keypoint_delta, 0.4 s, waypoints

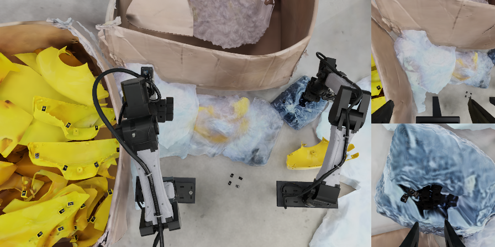R 563 1405 376, 0 100 -2, -36 -1 -93, 30. L -103 886 213, 3 88 48, 100 -1 -3, 92. Camera 1504, 0 99 17, 100 0 0

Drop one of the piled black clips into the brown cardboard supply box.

R506507503500500503494499496 L500500500
